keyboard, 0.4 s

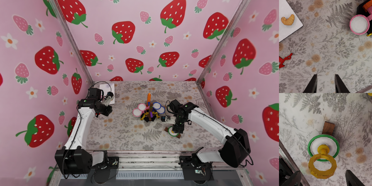R 250 767 314, 1 100 1, 28 -1 96, 71. L -216 683 403, 22 89 39, 90 -3 -45, 30. Camera 886, -1 78 63, 100 1 0

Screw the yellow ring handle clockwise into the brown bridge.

R> d2 f14 s3 i1 e4 j1 L> x1
